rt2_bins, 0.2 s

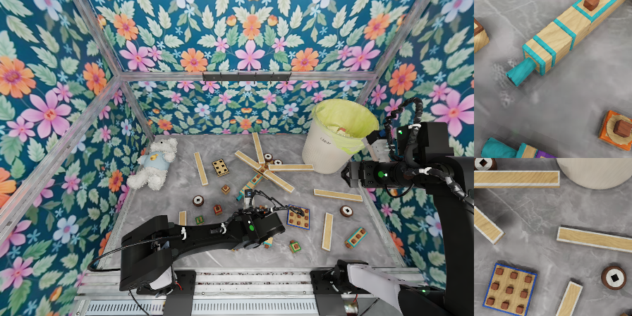R 241 -306 355, 54 1 -84, 1 -100 -1, 91. L 231 14 117, 75 0 -66, 4 -100 5, 31. Camera -46 62 799, 62 0 -78, 0 -100 0

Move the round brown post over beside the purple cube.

0 128 128 128 128 128 128 0 101 121 101 133 127 121 255
